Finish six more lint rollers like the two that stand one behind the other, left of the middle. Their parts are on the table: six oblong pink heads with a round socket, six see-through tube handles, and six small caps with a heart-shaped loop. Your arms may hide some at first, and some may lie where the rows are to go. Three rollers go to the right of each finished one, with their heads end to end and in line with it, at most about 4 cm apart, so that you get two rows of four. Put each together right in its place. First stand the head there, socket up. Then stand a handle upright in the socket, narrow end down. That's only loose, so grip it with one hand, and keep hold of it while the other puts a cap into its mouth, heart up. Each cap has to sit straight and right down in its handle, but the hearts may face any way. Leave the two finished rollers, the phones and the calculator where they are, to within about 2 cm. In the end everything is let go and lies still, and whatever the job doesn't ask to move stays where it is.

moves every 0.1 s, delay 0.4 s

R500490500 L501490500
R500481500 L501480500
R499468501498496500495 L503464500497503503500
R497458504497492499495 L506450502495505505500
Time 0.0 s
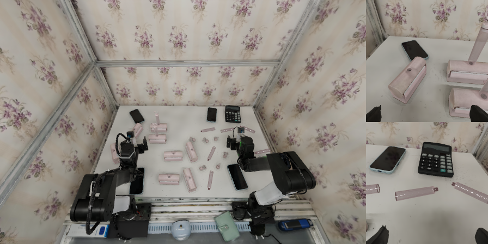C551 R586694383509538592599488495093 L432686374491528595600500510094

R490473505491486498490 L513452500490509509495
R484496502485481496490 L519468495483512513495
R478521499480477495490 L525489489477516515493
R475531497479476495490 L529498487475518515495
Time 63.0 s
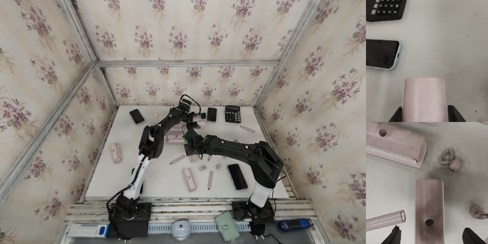C551 R515697364485587547595500530067 L531700409570570517499524403046

L498525503498499503500
L498531503498499503500
L498531501
L498528501
L498523500
L498521500
L498519500
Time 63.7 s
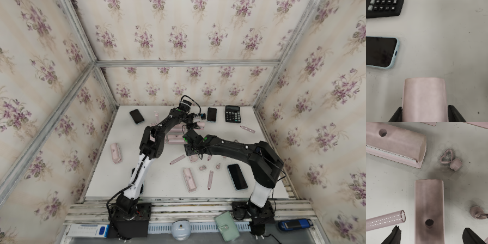C551 R515697364485587547595500530067 L531703410569571516499523403046

L497518501
L497519501499499502536
L496519501499499502536
L496518502499499502522
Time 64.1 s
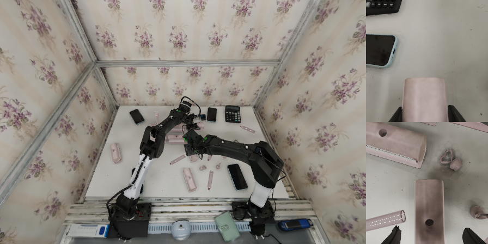C551 R515697364485587547595500530067 L531704410569571516499523403046

L496515503
L497510503
L498506503
L499486504503500499500
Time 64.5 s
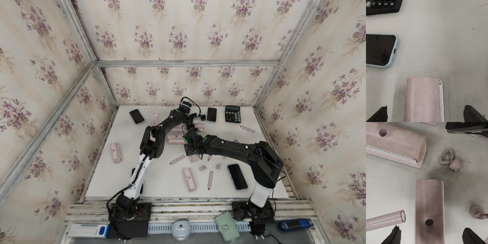C551 R515697364485587547595500530067 L531706410569571517499524403081

L500468506506500498500
L501462506507500497500
L501456506508500496500
L501450506509500496500
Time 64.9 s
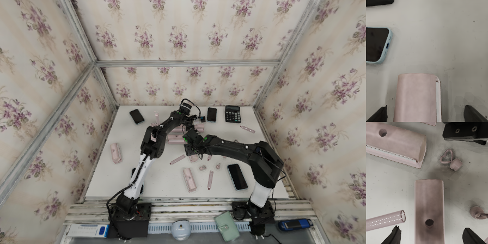C551 R515697364485587547595500530067 L530709410568572516499522402081

R499507504 L501443506510500495500
R499513508 L501440506510500495500
R497522513 L495442506505497496500
R494531516 L490445506499493496500
R495533516 L478445507494489497500
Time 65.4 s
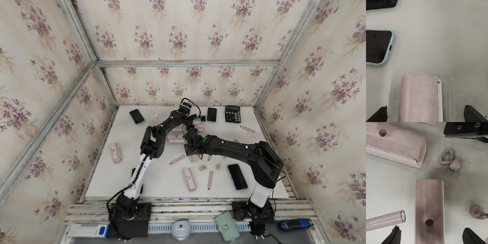C551 R515697364485587547595500530067 L531707410569571517499524403081

R497529515 L467445507491486497500
R497521513 L464448506490486498500
R497516512 L460448504491485498500
R497516510 L460448501493485499500
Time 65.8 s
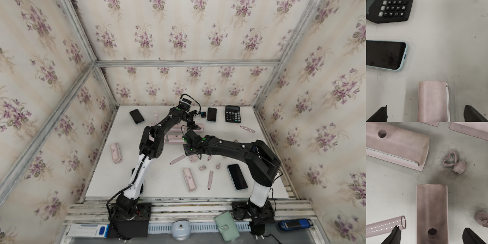C551 R514701366485587547595500531067 L531698412570569520502526403081

R498516508 L461453497493486499500
R499514507500500500495 L459454493494486500495
R499512506500501500495 L457457489495486500495
R500511506500501500490 L456461486495486501500
